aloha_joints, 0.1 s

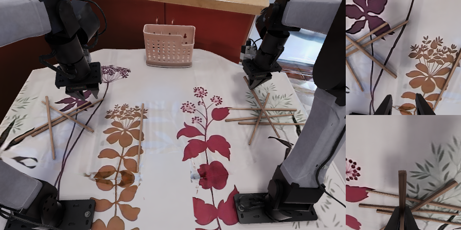R joints -4 113 91 -69 1 -14, 367 -302 79, -3 0 -100, 18 -98 -1, 6. L joints -17 91 77 -72 -3 -27, 285 208 134, 7 5 -100, 19 -98 -4, 32. Camera -80 -2 545, 58 -4 -82, -4 -100 2
[-0.295, 1.592, 1.342, -1.256, -0.057, -0.477, 0.35, -0.069, 1.970, 1.588, -1.201, 0.009, -0.247, 0.07]

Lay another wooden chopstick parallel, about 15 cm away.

[-0.139, 1.594, 1.408, -1.310, -0.006, -0.323, 0.36, 0.023, 1.899, 1.639, -1.332, 0.005, -0.101, 0.00]
